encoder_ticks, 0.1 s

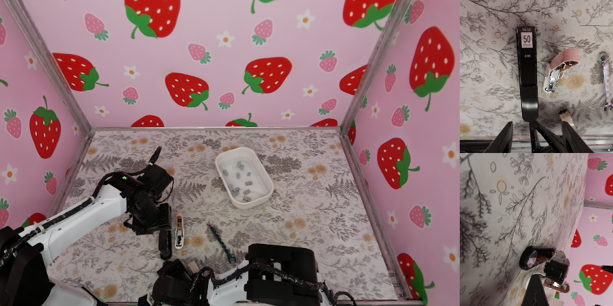R joints 85 113 51 21 37 -64, 141 131 44, 65 54 -53, 39 35 85, 0. L joints -33 87 65 -64 4 -41, 224 149 118, 4 -11 -99, 14 -98 12, 53. Camera -121 -59 885, 64 0 -77, -1 -100 0
3015,3334,2632,2285,2468,1323,0,1676,3034,2792,1325,2093,1585,53

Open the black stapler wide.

3014,3337,2636,2289,2470,1319,0,1637,3049,2776,1328,2027,1534,54
